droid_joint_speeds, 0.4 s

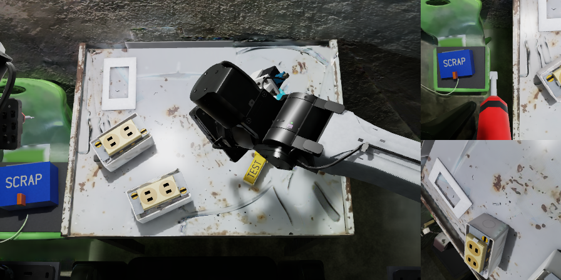R joints 61 109 91 -36 6 102, 262 27 816, 38 46 -80, -57 -56 -60, 0. L joints -32 72 82 -83 -16 -28, 227 313 904, 38 10 -92, -2 -99 -11, 22. Camera -1 -8 1504, 31 4 -95, 1 -100 -3

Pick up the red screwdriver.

[0.00, 0.00, 0.00, 0.00, 0.00, 0.00, 1.00, -0.06, 0.70, 0.34, 0.05, 0.39, -1.14, 0.89]
